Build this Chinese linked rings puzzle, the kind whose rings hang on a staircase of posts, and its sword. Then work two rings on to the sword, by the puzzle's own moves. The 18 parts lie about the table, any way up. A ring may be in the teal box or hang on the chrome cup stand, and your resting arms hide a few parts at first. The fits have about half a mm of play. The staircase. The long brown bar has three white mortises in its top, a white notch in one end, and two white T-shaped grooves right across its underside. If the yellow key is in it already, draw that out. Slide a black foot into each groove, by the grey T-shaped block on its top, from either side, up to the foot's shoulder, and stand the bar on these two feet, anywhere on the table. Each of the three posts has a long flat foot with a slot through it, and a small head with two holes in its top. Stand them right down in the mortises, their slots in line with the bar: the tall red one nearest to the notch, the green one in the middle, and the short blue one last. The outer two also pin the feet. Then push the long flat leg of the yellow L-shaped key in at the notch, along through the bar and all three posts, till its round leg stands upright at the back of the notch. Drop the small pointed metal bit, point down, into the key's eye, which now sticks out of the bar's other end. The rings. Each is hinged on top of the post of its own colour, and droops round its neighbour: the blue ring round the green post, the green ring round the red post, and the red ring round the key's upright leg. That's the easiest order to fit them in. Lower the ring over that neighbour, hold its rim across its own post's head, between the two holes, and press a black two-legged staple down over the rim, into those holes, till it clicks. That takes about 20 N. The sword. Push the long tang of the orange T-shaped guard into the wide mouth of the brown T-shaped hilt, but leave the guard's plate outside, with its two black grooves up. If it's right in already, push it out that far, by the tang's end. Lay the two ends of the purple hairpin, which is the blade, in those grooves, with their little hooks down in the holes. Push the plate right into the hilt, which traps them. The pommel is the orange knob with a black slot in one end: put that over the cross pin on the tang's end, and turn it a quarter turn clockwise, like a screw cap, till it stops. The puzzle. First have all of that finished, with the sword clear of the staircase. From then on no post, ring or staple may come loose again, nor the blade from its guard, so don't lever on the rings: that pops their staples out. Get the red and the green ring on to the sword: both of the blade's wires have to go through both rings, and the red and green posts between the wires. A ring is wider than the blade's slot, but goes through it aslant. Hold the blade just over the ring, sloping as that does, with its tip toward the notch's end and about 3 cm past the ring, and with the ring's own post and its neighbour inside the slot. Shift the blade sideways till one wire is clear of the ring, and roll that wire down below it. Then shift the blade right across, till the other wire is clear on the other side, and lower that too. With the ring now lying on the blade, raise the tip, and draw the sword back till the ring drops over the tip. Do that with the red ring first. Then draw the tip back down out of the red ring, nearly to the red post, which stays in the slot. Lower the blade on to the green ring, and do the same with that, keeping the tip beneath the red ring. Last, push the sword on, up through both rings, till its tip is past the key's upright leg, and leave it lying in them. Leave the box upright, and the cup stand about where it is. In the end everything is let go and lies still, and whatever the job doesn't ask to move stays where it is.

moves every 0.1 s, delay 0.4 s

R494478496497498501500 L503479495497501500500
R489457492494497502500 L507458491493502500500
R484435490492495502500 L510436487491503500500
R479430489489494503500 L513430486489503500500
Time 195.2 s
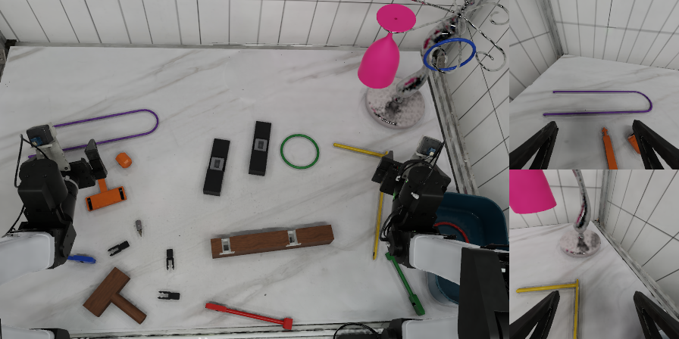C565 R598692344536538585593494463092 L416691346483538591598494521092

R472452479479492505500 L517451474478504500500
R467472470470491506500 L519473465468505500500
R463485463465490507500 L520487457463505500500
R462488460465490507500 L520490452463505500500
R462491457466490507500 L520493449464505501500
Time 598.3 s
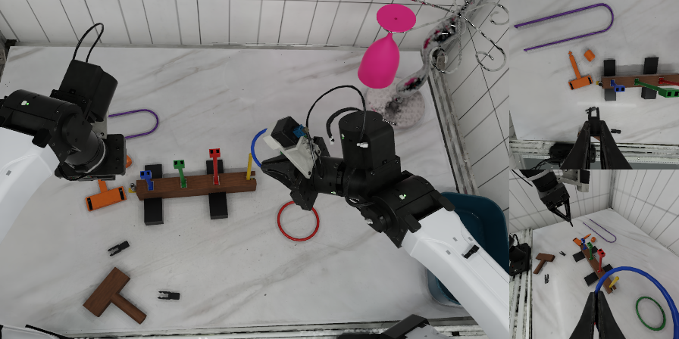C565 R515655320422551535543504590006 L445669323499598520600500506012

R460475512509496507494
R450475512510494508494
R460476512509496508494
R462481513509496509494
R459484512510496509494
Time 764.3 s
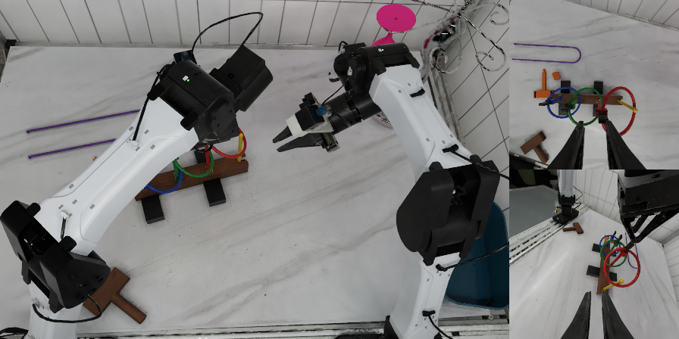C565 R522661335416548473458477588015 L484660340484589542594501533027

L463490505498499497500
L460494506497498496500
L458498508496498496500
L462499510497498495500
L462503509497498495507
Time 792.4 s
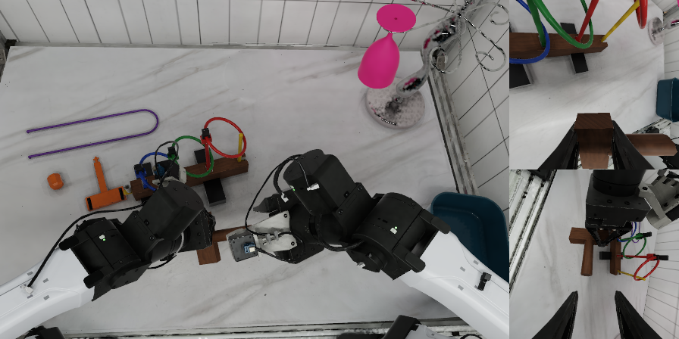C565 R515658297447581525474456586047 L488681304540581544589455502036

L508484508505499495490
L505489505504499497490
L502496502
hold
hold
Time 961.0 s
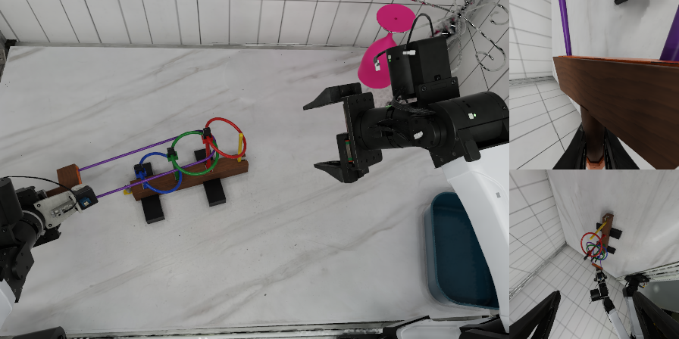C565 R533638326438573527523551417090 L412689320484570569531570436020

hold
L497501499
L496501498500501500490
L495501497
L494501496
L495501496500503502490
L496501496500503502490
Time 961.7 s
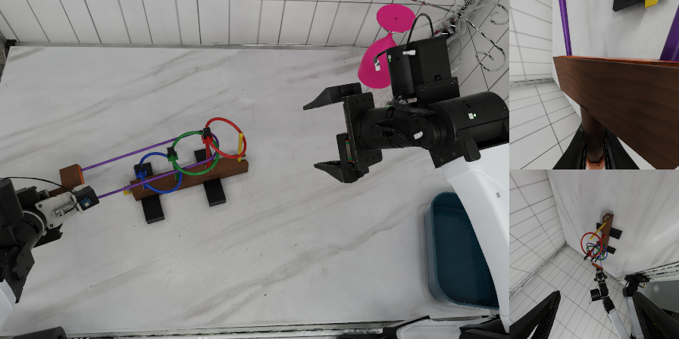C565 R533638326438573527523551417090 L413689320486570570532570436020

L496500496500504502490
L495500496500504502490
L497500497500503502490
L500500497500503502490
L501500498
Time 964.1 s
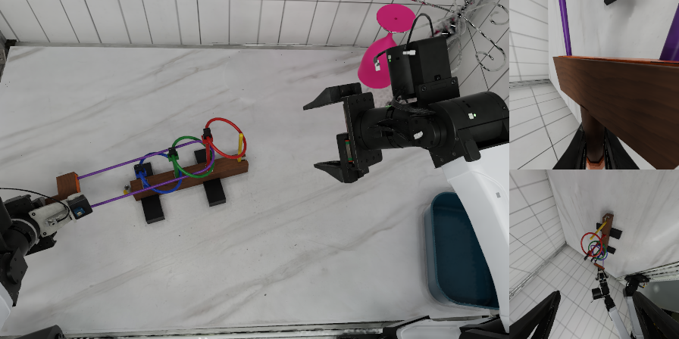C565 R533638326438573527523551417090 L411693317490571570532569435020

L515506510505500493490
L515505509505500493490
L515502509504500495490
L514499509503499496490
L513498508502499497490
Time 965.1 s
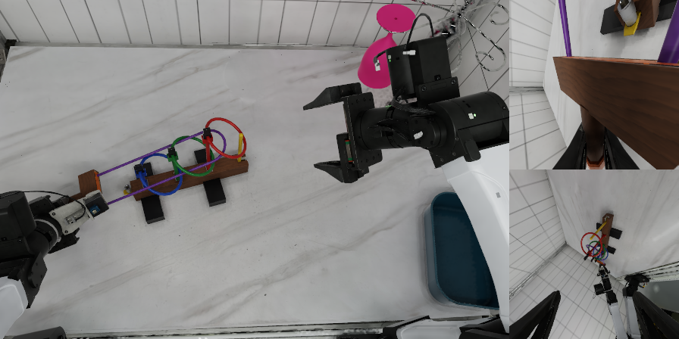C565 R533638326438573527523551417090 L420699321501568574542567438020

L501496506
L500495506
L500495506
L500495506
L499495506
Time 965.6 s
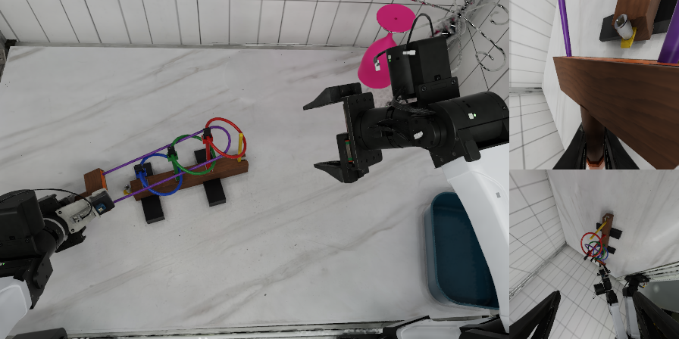C565 R533638326438573527523551417090 L422699322501568574543566439020

L499495506
L499496505
L499496504
L498498502
L498498502
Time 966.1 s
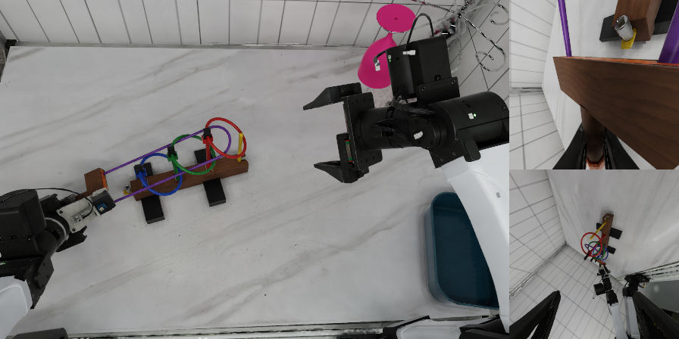C565 R533638326438573527523551417090 L422699322500568574543566439020

L498499501
L498498501
L498498501
L499498501
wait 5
L505497502
L510496503
L515495504
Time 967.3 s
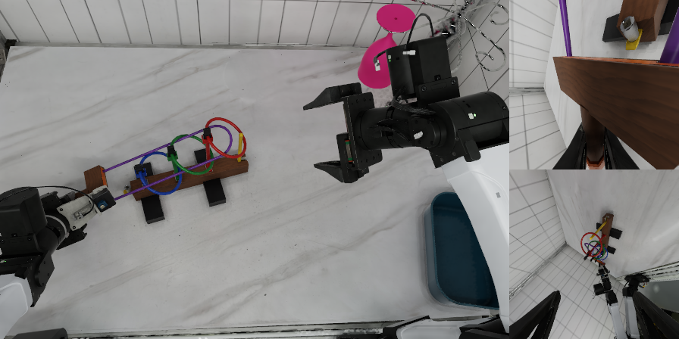C565 R533638326438573527523551417090 L422698323499567574543567440020

L517495504
L516495503
L515496503
L514497502
L512499502497499500490
L509499501
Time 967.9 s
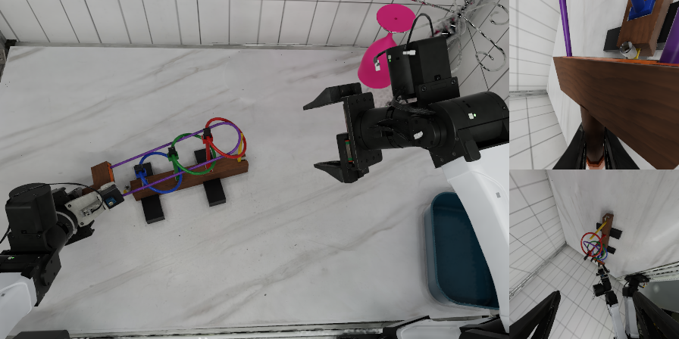C565 R533638326438573527523551417090 L427696325499566575542569440020

L507498500497499502490
L505496499497499504490
L504495499497499506490
L502495499496499507490
L500498498497499505490
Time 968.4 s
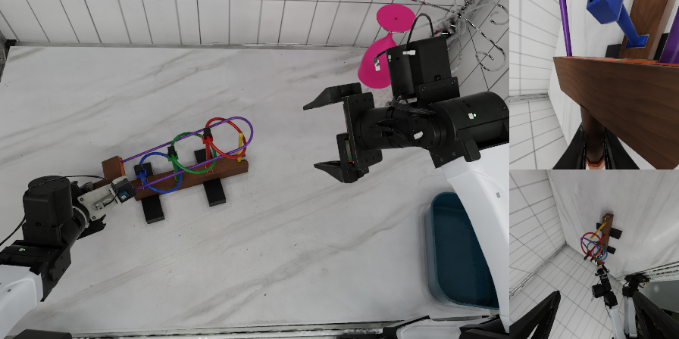C565 R533638326438573527523551417090 L432694327499566575541569440020

L499501497497499503490
L499504496497499502490
L500504497
L501503497
L501503498
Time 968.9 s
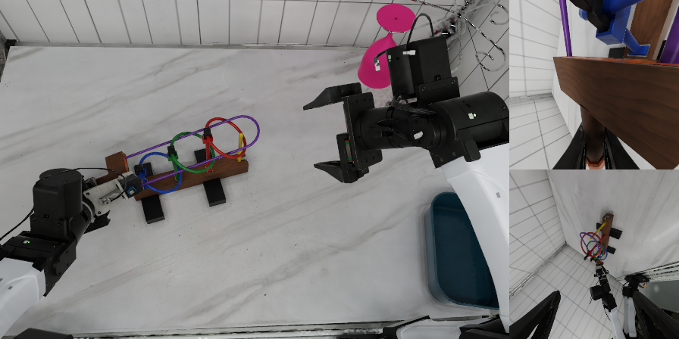C565 R533638326438573527523551417090 L433691328495567574537570439020

L501503498
L500502498
L500502499
hold
hold
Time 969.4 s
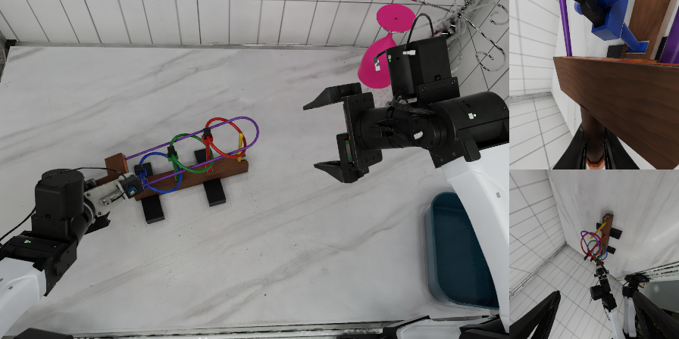C565 R533638326438573527523551417090 L433691327493568573537569438020

hold
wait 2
L500500499500501500523
L500500500500500500523
L500500499500501500517
L499503497
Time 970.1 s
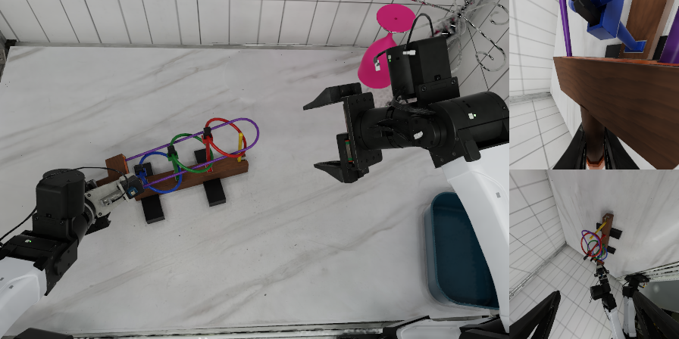C565 R533638326438573527523551417090 L433692327493569572537569438020

L499505496
L499505496
L500504496
L500505496
L500504496
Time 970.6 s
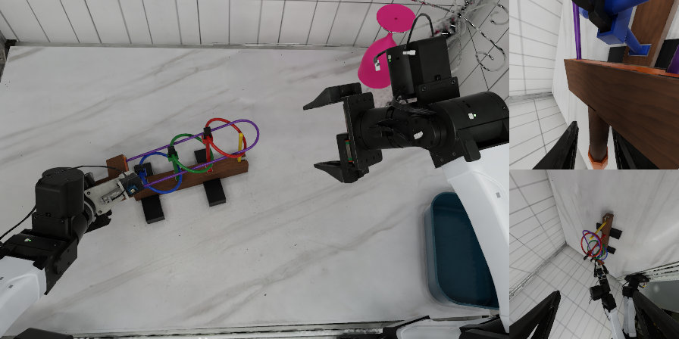C565 R533638326438573527523551417090 L433691328494568573538570439042

L499505496
L499498490
L499491484
L500485480
L499486477
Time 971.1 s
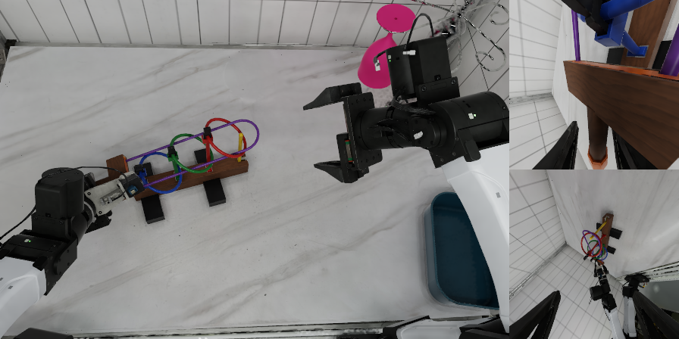C565 R533638326438573527523551417090 L434691328494568573537570438042

L499486478496499501500
L498482480495498501500
L498472487496497501500
L498464492497497500500
L497462495497497500500
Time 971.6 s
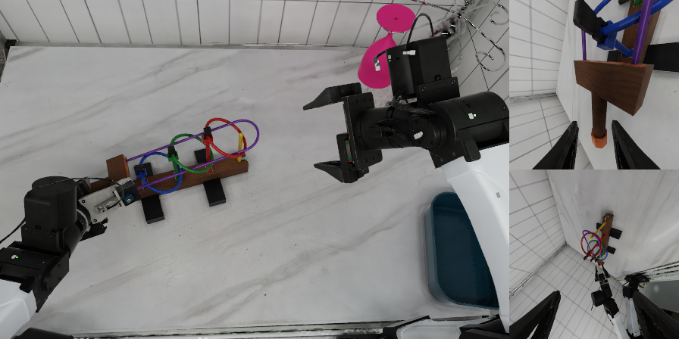C565 R533638326438573527523551417090 L434685322496566575536571439042

L496464495497497501500
L496478495497497501500
L496490495497497501500
L497500495496497501500
L497499497497497500500
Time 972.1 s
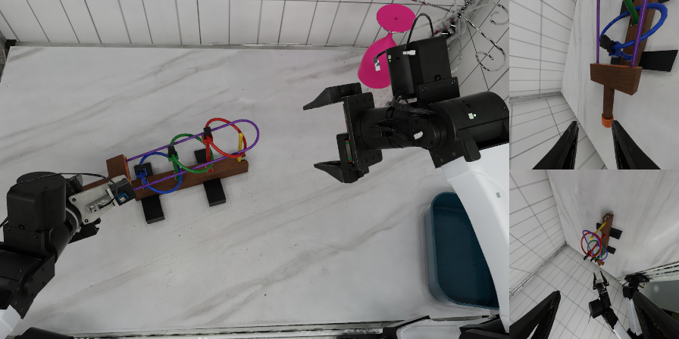C565 R533638326438573527523551417090 L435672319497566575535571439042

L498496499499497500500
L498495501
L499495502
L499497502
hold
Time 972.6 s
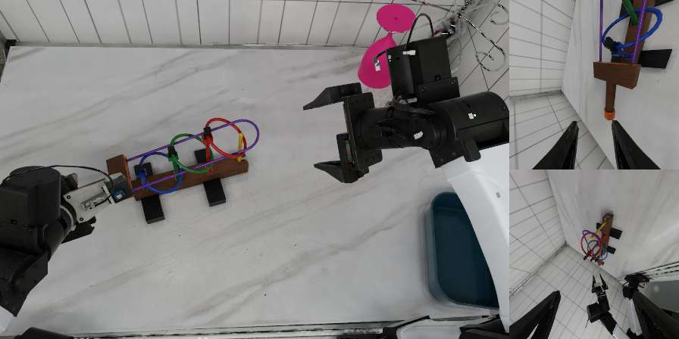C565 R533638326438573527523551417090 L434670318495569572535569437042

hold
hold
hold
hold
hold
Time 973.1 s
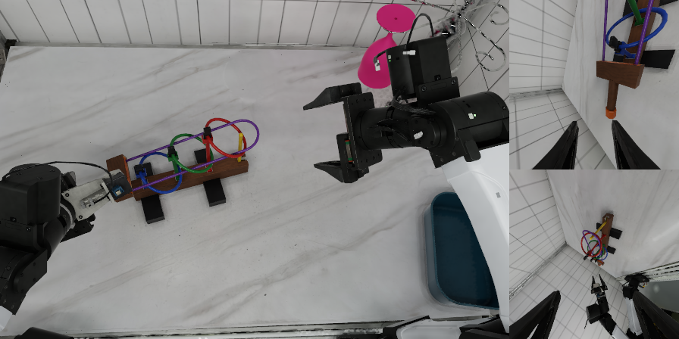C565 R533638326438573527523551417090 L434668318494569572537569438042

hold
hold
hold
hold
hold
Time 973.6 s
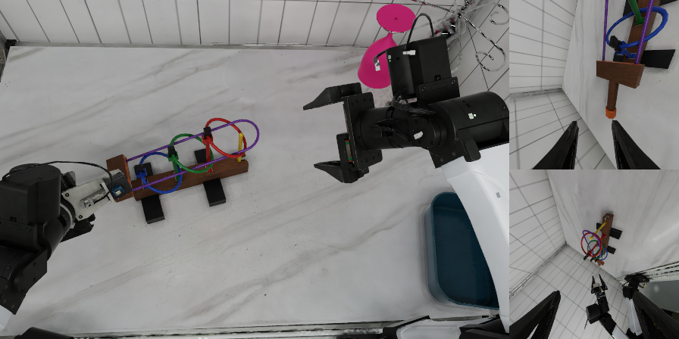C565 R533638326438573527523551417090 L434668318494569572537569438042

hold
hold
hold
hold
hold
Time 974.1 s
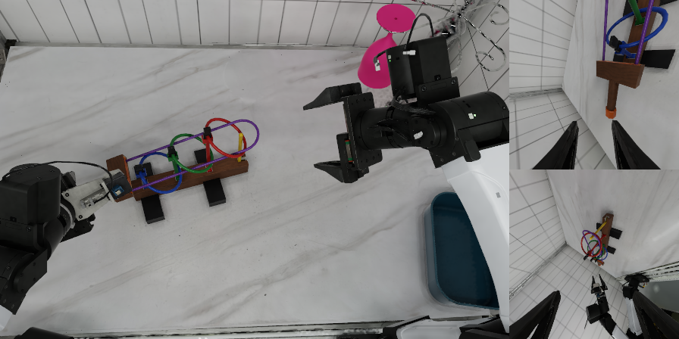C565 R533638326438573527523551417090 L434668318494569572537569438042

done
